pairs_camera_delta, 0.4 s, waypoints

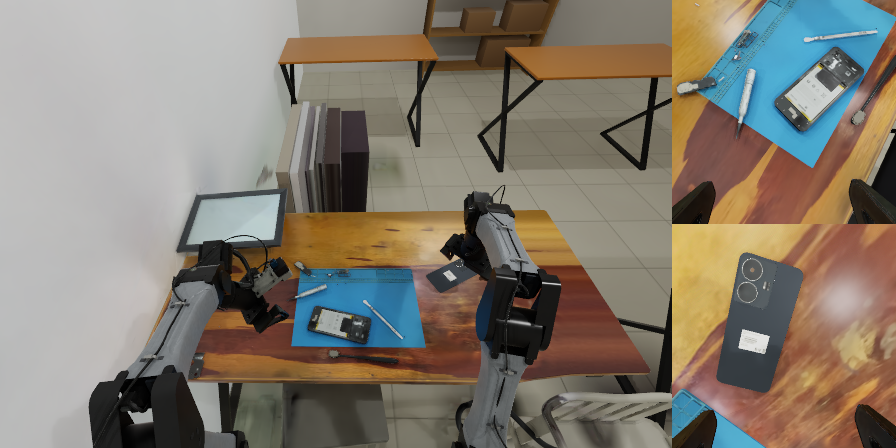R 365 120 866, 17 57 80, 70 50 -51, 92. L -146 188 751, 55 30 78, 53 59 -61, 92. Camera 823, -3 -69 -72

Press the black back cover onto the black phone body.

R: position x=+22 y=-5 z=+82 rotation rx=-0.9 ry=+9.6 rz=+13.8 | L: position x=+55 y=+29 z=+55 rotation rx=+4.2 ry=+25.4 rz=+15.6
